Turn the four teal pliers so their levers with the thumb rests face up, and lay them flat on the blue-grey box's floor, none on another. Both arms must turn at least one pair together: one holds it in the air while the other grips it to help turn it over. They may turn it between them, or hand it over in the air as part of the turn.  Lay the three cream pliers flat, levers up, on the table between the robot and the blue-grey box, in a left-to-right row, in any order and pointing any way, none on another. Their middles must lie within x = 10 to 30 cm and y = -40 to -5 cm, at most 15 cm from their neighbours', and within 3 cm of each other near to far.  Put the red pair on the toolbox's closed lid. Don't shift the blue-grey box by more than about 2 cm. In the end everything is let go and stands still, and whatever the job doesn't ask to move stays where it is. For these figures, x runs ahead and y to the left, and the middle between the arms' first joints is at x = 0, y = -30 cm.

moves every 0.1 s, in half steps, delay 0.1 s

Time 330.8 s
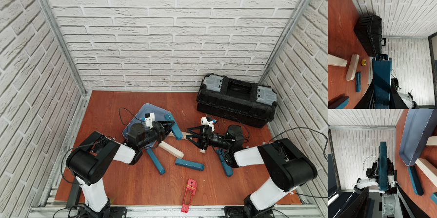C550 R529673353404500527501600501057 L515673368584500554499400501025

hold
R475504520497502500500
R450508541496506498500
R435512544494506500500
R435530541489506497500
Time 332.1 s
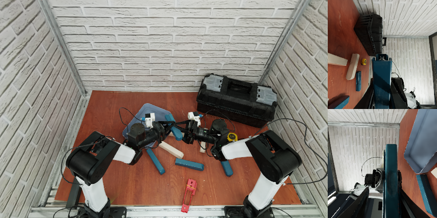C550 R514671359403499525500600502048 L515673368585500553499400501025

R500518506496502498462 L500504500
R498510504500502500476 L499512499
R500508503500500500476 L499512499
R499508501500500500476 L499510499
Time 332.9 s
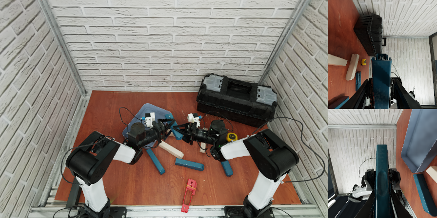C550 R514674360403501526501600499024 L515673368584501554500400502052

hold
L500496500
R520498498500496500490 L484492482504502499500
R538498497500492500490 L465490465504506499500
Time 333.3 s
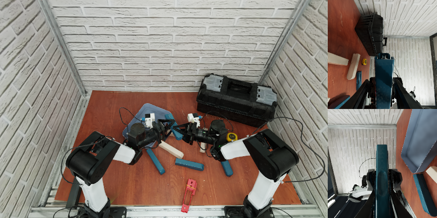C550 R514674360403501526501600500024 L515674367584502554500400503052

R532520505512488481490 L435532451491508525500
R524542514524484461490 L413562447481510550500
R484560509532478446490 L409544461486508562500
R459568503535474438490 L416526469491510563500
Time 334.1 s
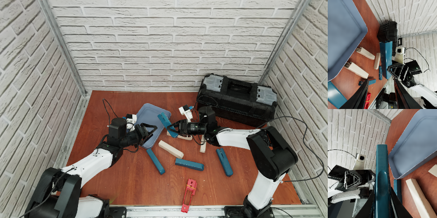C550 R508682366406531516535587535024 L490676359576537554542409504052

R454584507550470421490 L372534450490506589500
R453578508551470423490 L363524450495508595500
R452576509551470423490 L357512455498508598500
R453574511550472421490 L354504461499508599500
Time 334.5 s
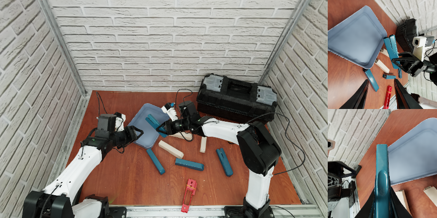C550 R495689369418555516551557564024 L472677355555564554574433504052

R451572512550472424490 L354498466499506599500
R453570514551474425490 L355492470501504598500
R454566512543478438490 L372488474502502585500
R456562511536482448490 L389484477503500574500
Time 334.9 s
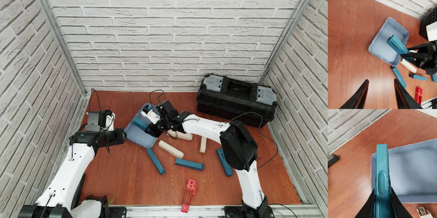C550 R481695372435572524551518584025 L452677352522580556596473501052

R477554505520490465490 L423484484502500550500
R493546501508496479490 L451484491503498530500
R511534498499500487490 L472484496504498516500
R514522501496502493490 L483484497503498509500
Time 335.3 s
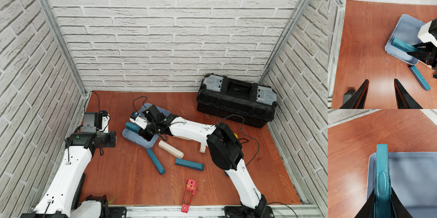C550 R474701373444577529545499589025 L442676351504582557600496499052

R511518500495502494490 L486486497
R511518498495502494490 L489488497
R510518499495502494490 L490488498
R511518498495504494490 L493488498
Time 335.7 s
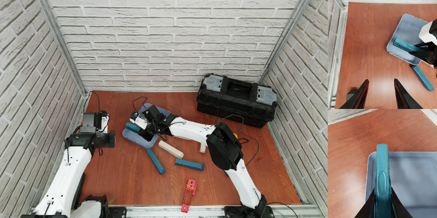C550 R474701373444578530545498589025 L441676350502582557600499499052

R510516499493502495490 L496490498
R509510497494502497490 L497492500
R506506500
hold
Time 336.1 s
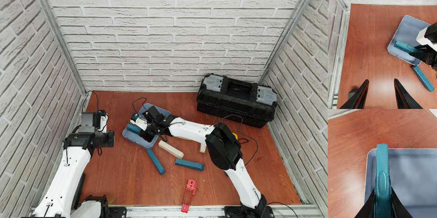C550 R475703372446579528545498589025 L440674350501582558600499500052

hold
hold
hold
hold
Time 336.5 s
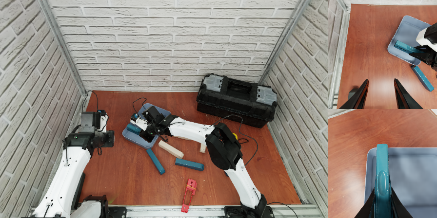C550 R475704372447580528545499589025 L440674350501582558600499500052

hold
hold
R496534504
R494568508501502501490
R494582511
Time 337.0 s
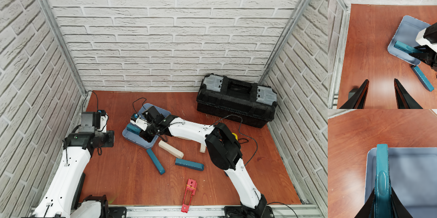C550 R475705372446580528545499589025 L440674350501582558600499500052

R498582510
R503558506
R501536504503502503490
R500518503
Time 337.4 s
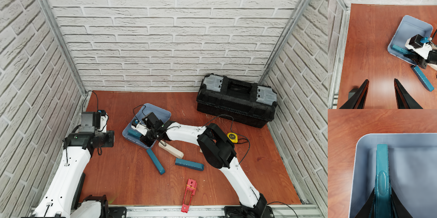C550 R475717373447581527546500589025 L440674350501582557600499500052

R501514501501500501490
R504514499
R504514496
R506512497500500497514
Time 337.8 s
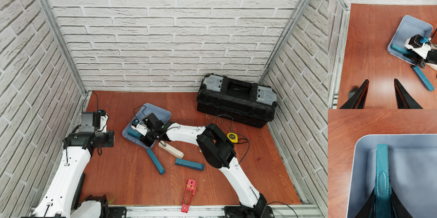C550 R474717373446580528546500589025 L440674350501582557600499500052

R506510497500500497513
R506510497500500497511
R506510497
R504510496
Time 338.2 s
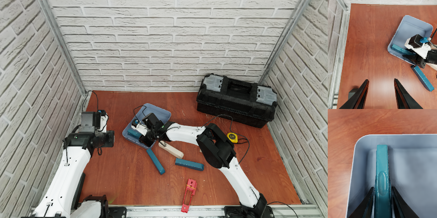C550 R474718374446579528546500589036 L440674350501582557600499500052

R506510495
R520476487
R533442480496500493500
R555402465492502488516
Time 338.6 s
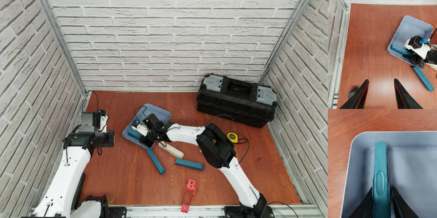C550 R475719373447580528546500589036 L440674350501582557600499500052

R572370455488504484516
R582352427482530478510
R587356403479558468500
R581400379470574462500
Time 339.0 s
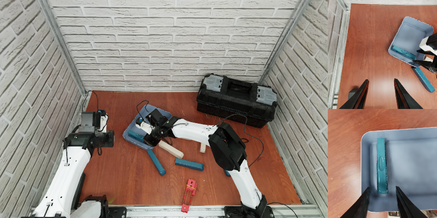C550 R485705366456586525552502585052 L440674350501582557600499500052

R566440360465578459500
R549502376466568461500
R543542403469560461500
R532542446481542474500
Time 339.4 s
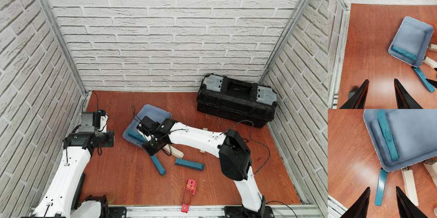C550 R490698346479596519575503566052 L440674350501582557600499500052

R519532477492524486500
R513502493500512494500
R507484499503506500500
R503480500
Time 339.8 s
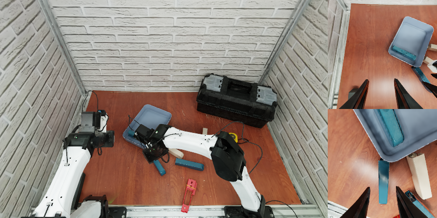C550 R492706341489598514583501556052 L440674350501582557600499500052

R503480500
R503478500
R503478500
R503480500
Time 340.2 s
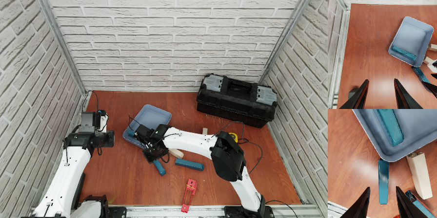C550 R492706341490598514583501555052 L440674350501582557600499500052

R503480500
R500480500
R500480500
R499484499
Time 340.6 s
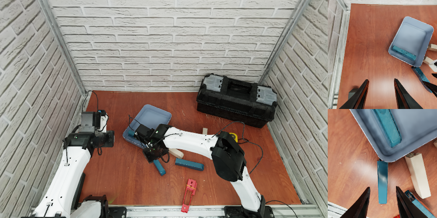C550 R492705341489598516584500555052 L440674350501582557600499500052

R500492497
hold
hold
hold
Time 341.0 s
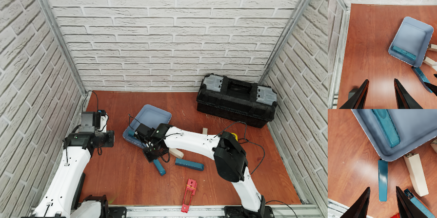C550 R492703341489598516584500555052 L440674350501582557600499500052

hold
R494536503501502501500
R488572505503504503500
R490586504
R488584505
R488572508500502500500
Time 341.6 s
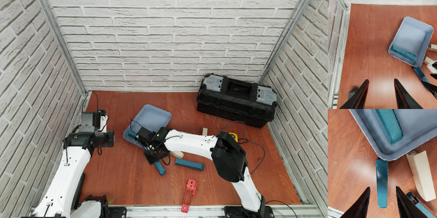C550 R493709340489598517584500554052 L440674350501582557600499500052

R494568508
R498558507
R501550504497500494500
R503542503497500494500
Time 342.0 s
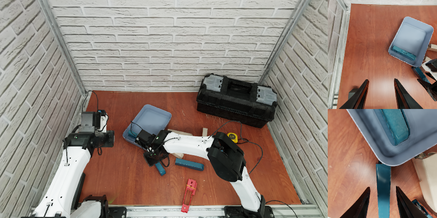C550 R492713341488598517584501554052 L440674350501582557600499500052

R503540503497500494500
R503538503497500494460
R503536503497500494460
R503532503499500496465
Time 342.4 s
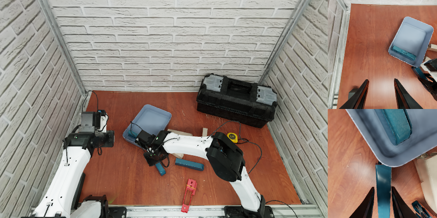C550 R492714341488598517584501554030 L440674350501582557600499500052

R503528503497500497476
R503526503497500497476
R501526501497500497476
R500524500
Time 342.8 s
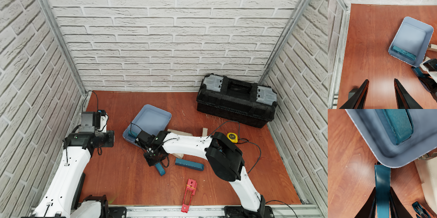C550 R492715341489598517584500554025 L440674350501582557600499500052

R500524500
R506480492 L525498509502500482500
R512434483 L552498518501502463500
R510392488494502514490 L588498525502502438500
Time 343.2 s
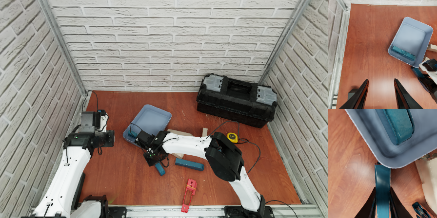C550 R492715341489598517584500554025 L441674351502582558600497501052

R506352489490504531490 L614498526502502419500
R501334516485506566490 L628484532506502407500
R497328544479508595490 L635476533508504403500
R509346571478512608490 L635468533508506400500
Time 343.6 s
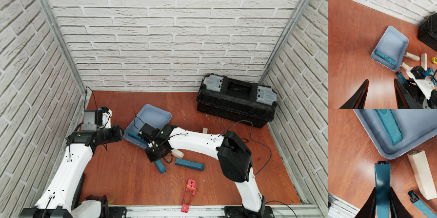C550 R493701341476596512585515551025 L454673356529574561593463501052

R507358584479512612490 L633460535511506400500
R500362582480510614490 L629456530512508401500
R500356579484508615490 L624454524512508404500
R503364582486508614490 L611454520510508411500
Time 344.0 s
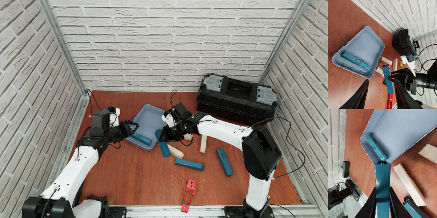C550 R502691358438578508576557531025 L472671361558551564567426498052

R510372584487508613490 L600452516513508417500
R515370578492506609490 L589450516513506423500
R520372572496506602490 L579450514514504427500
R519388553497502588490 L573454508512504431500
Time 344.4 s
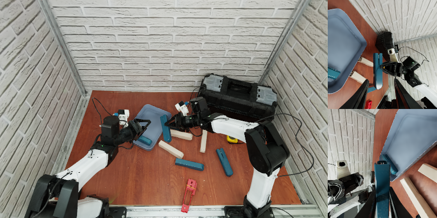C550 R508683374411542514544589513025 L486670365573525564535406497052

R521396540498502578490 L568460505511502435500
R516410529499500564490 L563470507506502445500
R518424522498500554490 L559478508502502452500
R514442512500498538490 L548500502497504470500
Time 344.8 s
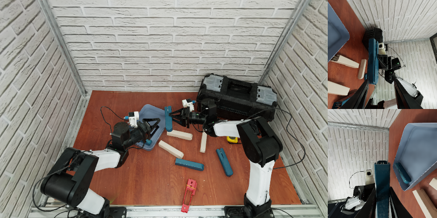C550 R511678383403513520514599501025 L498670367579505561509400497052

R511458506501498524490 L538518497492504483500
R507460496505496514490 L523506495496502490500
R503460492508494509490 L513498496500502494500
R503462492510494507490 L507492496
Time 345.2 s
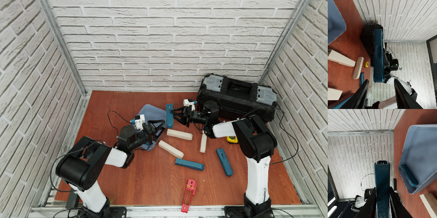C550 R512677386403504522503600496025 L504674367580502560501400502052

R503466492511494506490 L506492497
R503466492511494506490 L507496496
R503468492513496505490 L506498495
R505472493511496503490 L504500496
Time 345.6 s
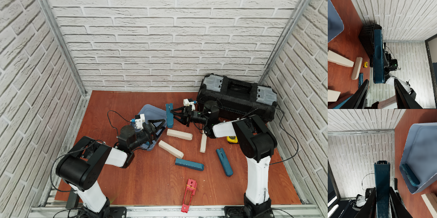C550 R512676385402503521502600496025 L504673367580500560500400501052

R503476494508498503490 L503502497
R502480496507498502490 L501504499
R500482497506500503490 L501504499
R500484497
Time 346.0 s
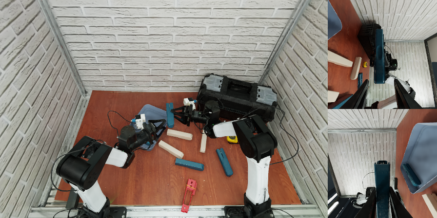C550 R513675385402501520501600499025 L504672367580500559499400500052

R501486499
R501488499
R501492499
R500496500
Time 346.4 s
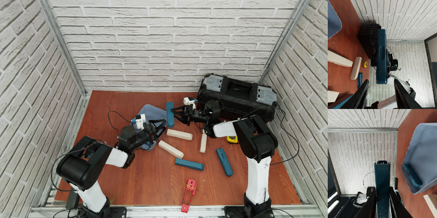C550 R513673385402500520500600500025 L504672367580500559499400500052

hold
hold
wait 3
L515508522496498501500
L531516545493498504500
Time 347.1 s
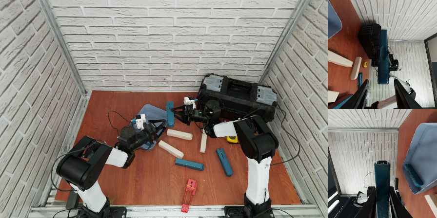C550 R513673384402500520500600501025 L505672367580500559499400501052

L543508558496498504500
L542500557
L531494539
L526496528501498501500
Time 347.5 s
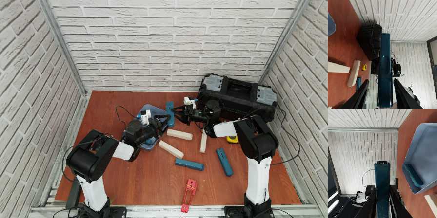C550 R513673384402500520500600501025 L511673375580501560500400501052

L516500518
L512504510
L505498509501500501500
L503496506
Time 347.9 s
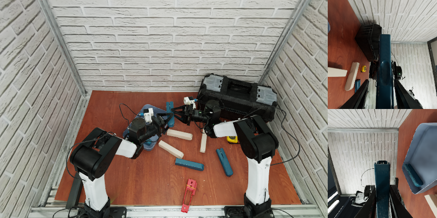C550 R513673384402500520500600501025 L513673377580501560500400501052

L503496506501502501460
L503498506501502501460
L503498506501502501467
L501502504499500501477
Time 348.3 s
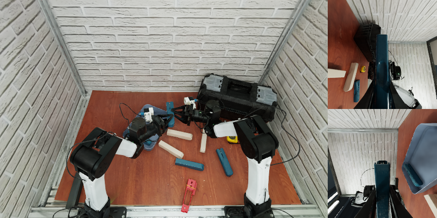C550 R513673385402500520500600500025 L514672377580500560499400501025

L500502503499500501477
L499502501499500501477
R500500500501500499528
R500500500501500499528
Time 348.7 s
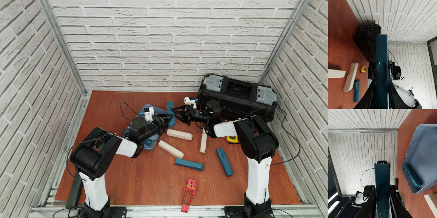C550 R513673385402500520500600500026 L514672377580500559499400501025

R499500499501500499524
L500496500
L500492500
L500492500
